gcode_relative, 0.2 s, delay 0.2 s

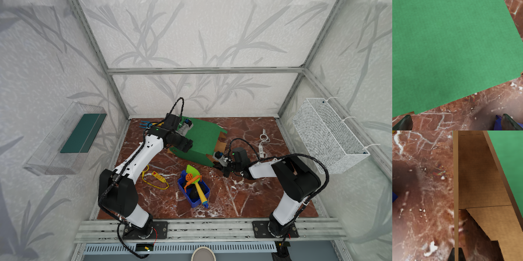R 311 -45 36, 32 76 -56, 91 -40 -3, 3. L 367 122 199, 44 -38 -82, -62 -78 2, 83. Camera -133 63 882, 65 0 -76, -1 -100 -1

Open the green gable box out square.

T1 G91 G1 X1.7 Y0.5 Z0.1 A-0.6 B-1.0 C-0.2 S0.0
T2 G91 G1 X19.4 Y-15.6 Z-13.1 A0.7 B0.6 C2.4 S84.6
